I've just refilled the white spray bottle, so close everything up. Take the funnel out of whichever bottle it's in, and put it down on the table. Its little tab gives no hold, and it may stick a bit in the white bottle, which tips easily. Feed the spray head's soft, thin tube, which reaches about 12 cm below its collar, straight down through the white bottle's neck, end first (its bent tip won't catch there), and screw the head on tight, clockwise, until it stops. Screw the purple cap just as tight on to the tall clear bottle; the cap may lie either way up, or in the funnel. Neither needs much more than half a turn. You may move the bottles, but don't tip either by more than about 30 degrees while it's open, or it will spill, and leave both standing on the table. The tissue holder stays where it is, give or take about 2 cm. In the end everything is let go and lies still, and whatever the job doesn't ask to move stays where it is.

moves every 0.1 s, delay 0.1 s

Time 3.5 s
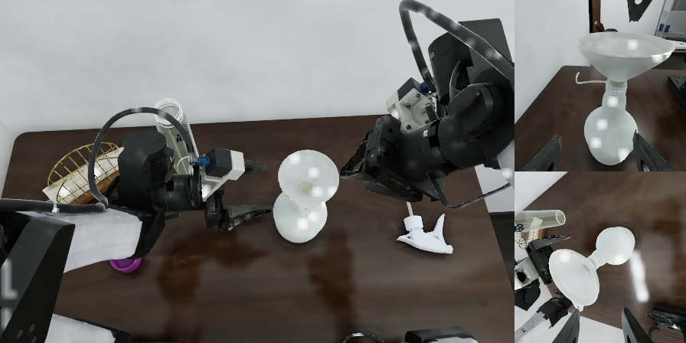C565 R528621306452587512584549477037 L500645313598517514514500401066

L501501494499503500500
L501501496
L500500498
hold
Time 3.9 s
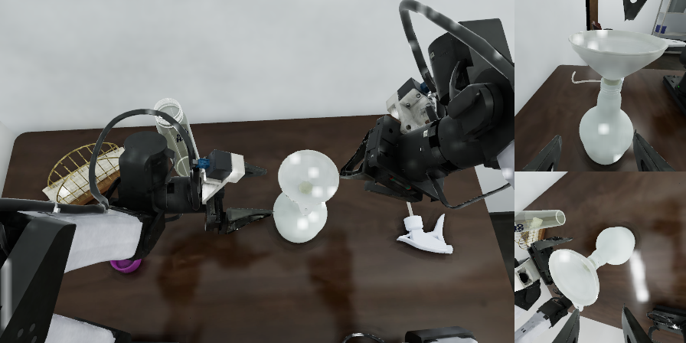C565 R528621306452587512584549477037 L500646312598517511512498401066

hold
hold
hold
L500498500
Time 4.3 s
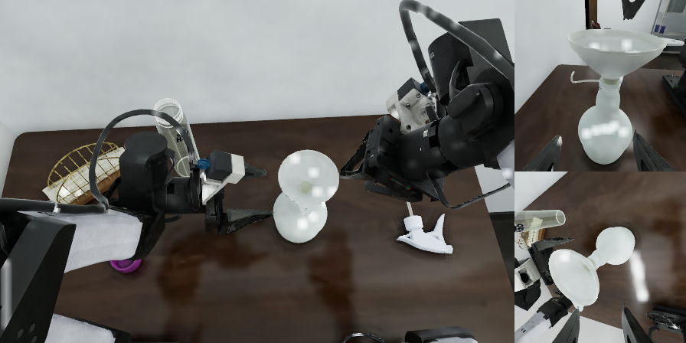C565 R528621306452587512584549477037 L500646312598517511511498401066

L500498501
L500498501
L504497502501501498500
L508497503501503497500
